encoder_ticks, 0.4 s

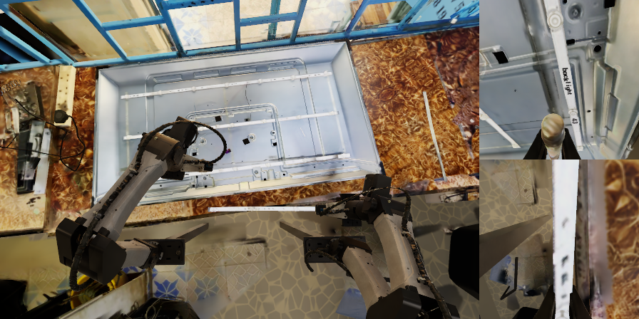R joints -19 66 27 -54 -12 -108, 134 -318 34, 2 21 -98, 100 -2 1, 14. L joints -25 100 75 -70 -11 71, 280 216 114, 1 20 -98, -100 9 1, 16. Camera 150 -4 866, 20 2 -98, -2 -100 -2
1835,2803,2356,1438,1911,824,14,1769,3180,2905,1251,1928,2851,16

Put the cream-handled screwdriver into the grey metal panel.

1804,2757,2468,1247,1894,782,0,1845,3261,2886,1367,1921,2959,0
